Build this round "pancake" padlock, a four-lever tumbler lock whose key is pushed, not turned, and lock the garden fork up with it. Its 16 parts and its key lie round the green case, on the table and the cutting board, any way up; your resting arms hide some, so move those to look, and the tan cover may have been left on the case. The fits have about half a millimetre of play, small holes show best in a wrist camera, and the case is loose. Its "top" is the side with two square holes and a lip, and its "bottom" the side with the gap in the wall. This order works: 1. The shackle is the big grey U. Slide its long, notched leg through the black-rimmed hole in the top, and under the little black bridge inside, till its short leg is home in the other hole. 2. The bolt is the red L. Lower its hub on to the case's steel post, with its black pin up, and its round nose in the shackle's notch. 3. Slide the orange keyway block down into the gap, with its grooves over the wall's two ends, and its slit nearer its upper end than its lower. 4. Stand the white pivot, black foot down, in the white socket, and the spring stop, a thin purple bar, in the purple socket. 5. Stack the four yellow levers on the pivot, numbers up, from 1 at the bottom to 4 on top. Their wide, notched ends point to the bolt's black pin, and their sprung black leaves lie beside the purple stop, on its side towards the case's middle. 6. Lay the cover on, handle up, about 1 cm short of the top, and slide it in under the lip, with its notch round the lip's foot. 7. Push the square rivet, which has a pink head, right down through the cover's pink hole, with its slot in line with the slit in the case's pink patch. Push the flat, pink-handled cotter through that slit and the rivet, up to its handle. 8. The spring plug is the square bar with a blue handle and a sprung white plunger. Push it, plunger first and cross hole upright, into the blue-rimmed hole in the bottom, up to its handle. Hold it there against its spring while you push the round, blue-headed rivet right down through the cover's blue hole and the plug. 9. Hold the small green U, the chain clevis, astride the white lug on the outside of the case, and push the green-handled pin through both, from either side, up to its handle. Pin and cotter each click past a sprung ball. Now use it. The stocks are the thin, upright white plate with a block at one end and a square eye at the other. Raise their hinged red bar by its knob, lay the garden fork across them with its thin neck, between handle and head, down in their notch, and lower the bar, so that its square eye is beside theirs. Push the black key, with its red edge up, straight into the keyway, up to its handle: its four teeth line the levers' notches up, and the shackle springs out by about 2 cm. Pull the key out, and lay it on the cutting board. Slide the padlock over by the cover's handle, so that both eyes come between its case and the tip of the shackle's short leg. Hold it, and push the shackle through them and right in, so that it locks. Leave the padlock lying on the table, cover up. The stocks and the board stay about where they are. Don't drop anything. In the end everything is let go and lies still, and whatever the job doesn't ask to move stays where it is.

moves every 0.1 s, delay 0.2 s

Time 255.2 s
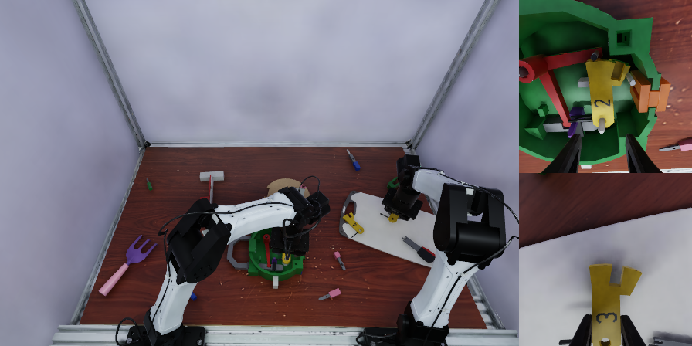C550 R607707381518597514581494441023 L518702342499600504599501485043

R470475506505498499490 L502490498515506498500
R471475505505498499490 L502491499515506497500
R469474504506498499490 L500491499516506497500
R462472504506497499490 L499490495518508497500
R468473505507497499490 L502489498515506497500
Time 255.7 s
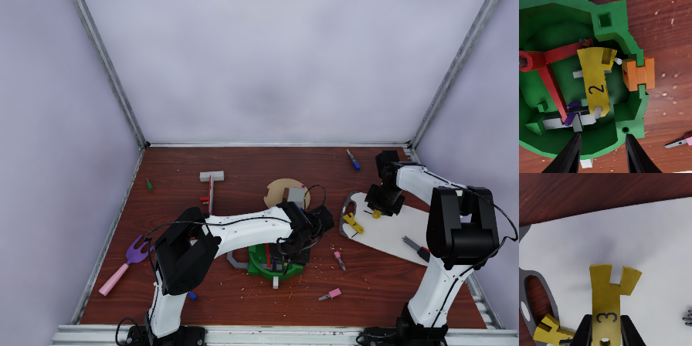C550 R594705381516598515585495448023 L518701337501598518597503476043

R469473503507498499490 L502488499516506496500
R468474501506498499490 L501489499517505495500
R462474499506497499490 L497490495518506495500
R468476501506497499490 L501488497515505495500
R469476498506498500490 L502486499516505494500
